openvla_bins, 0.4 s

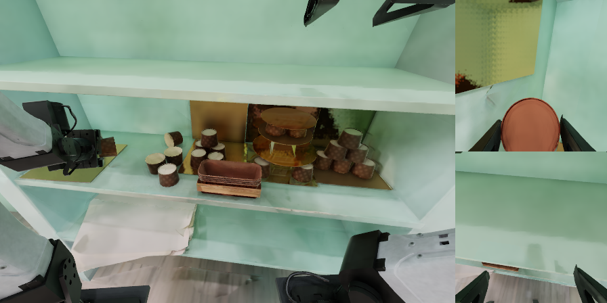R 155 -178 240, -4 -1 100, 100 -2 4, 92. L -391 -10 562, -18 -6 98, -5 -100 -7, 58. Camera 402, 2 -83 -56

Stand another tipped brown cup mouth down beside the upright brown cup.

128 128 128 128 128 128 255 115 122 137 122 114 172 158
